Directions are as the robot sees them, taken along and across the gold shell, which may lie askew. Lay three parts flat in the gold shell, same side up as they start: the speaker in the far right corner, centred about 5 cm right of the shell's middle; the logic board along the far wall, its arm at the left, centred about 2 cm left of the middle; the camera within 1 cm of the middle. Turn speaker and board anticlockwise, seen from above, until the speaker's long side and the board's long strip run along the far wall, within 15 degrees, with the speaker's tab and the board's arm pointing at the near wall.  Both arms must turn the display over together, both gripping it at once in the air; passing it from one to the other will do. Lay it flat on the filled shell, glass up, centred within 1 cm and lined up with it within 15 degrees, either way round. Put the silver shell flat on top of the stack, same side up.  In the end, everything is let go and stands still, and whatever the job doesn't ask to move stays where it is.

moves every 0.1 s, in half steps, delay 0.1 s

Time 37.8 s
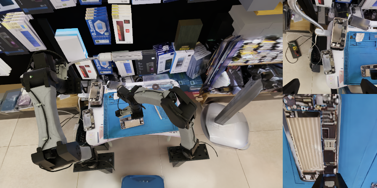C560 R488726343500600500479500598020 L415658349498590544599497511092

R499488494
R501492496500500498490
R504496499
R500496500500500500504
R498496502
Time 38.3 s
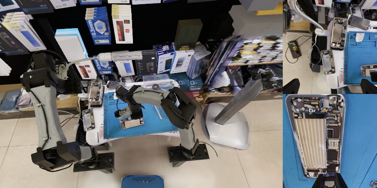C560 R488724342501600499478501597020 L415658349498590544599497511092

R496498503502500502490
R498498502
R498498502502500500504
R498506502502502500500
R498512502502504500490
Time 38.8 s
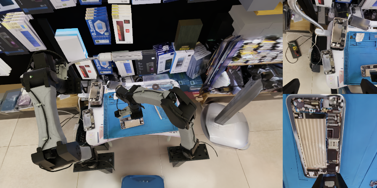C560 R488724342501600499478501597020 L415658349498590544599497511092

R498518502500506502490
R498518502500506502504
R498524502
R499530504500506500490
R500536502
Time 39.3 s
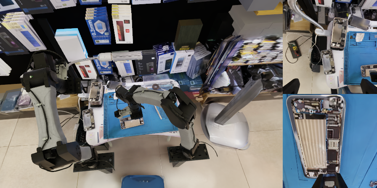C560 R488724342501600499477501597020 L415658349498590544599497511092

R502534502500506500504
R502532502
R504528501500506500490
R504526501
R504526499500506498504
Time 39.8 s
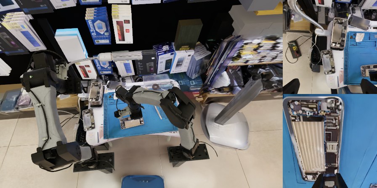C560 R487725342500600500478500597020 L415658349498590544599497511092

R506524499
R504520499500504498490
R502512502
R498506502500502502504
hold
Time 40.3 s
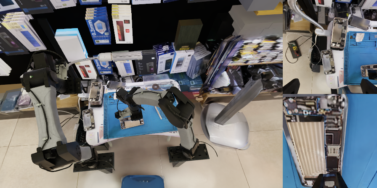C560 R488728342501600499479501598020 L415658349498590544599497511092

R502500500500500500490
R502498500
R502498500500500500504
R502498500500500500514
R502498500500500500511
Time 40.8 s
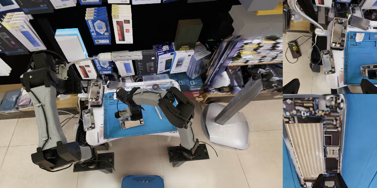C560 R487728342500600500480500598021 L415658349498590544599497511092

R500498500500500500506
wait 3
R502476502
R503452504
R513448516500514500500
R518444531501526504500
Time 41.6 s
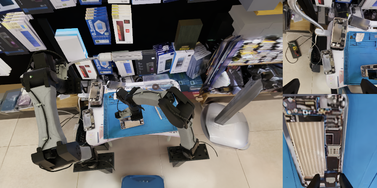C560 R488728342501600499480501598030 L415658349498590544599497511092

R531454550501542506500
R538462558501550506500
R537466561503554508494
R530468560504554510494
R528470560504556510494
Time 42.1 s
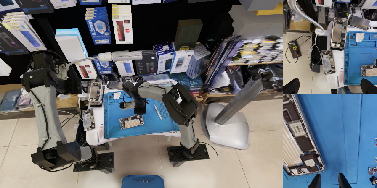C560 R495726351501600499506501600026 L415658349498590544599497511092

R525472563504554511500
R512472549504540511500
R507476543504536511500
R503478540504532511500
R501480542506532511500
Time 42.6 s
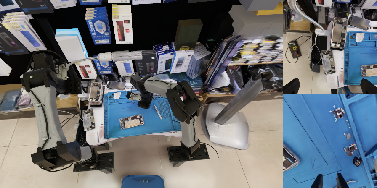C560 R502725359500600500534500594022 L415658349498590544599497511092

R499480541506528511500
R496484537506524511500
R494484538506520511500
R494484538506518511500
R492486538506518511500
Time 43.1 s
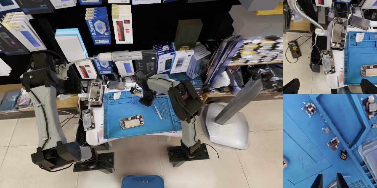C560 R506725363499600501548500588022 L415658349498590544599497511092

R492488536506516511500
R490488534504514510500
R489490528504510510500
R486490525504506510500
R487490518503504508500
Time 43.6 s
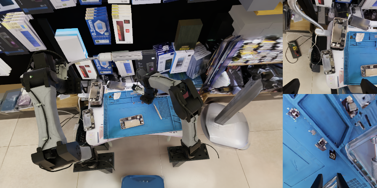C560 R507724366498600502554499584022 L415658349498590544599497511092

R487490516503504508500
R485490517503504508500
R485490519503502508500
R487492516501502508500
R490496510501502506500
